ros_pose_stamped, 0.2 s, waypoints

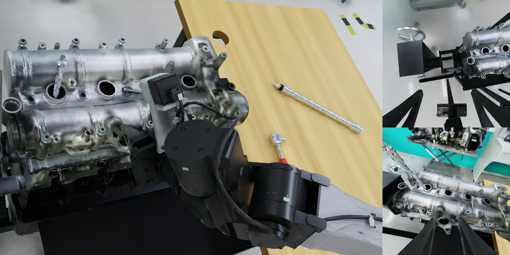R 275 22 261, 84 21 -50, 32 -94 14, 46. L 270 274 308, 44 -2 -90, 0 -100 2, 92. Camera 1 214 740, 44 -44 -78, -22 -90 38
right_pose: {position: {x: 0.2749, y: 0.0220, z: 0.2609}, orientation: {x: -0.848, y: -0.175, z: -0.500, w: 0.018}}
right_gripper: {position: 0.0455}
left_pose: {position: {x: 0.2702, y: 0.2743, z: 0.3075}, orientation: {x: 0.974, y: 0.001, z: 0.225, w: 0.009}}
left_gripper: {position: 0.0920}

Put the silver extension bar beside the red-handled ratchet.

right_pose: {position: {x: 0.2908, y: 0.0697, z: 0.2817}, orientation: {x: -0.791, y: -0.161, z: -0.589, w: 0.039}}
right_gripper: {position: 0.0459}
left_pose: {position: {x: 0.2702, y: 0.2742, z: 0.3076}, orientation: {x: 0.974, y: 0.001, z: 0.225, w: 0.010}}
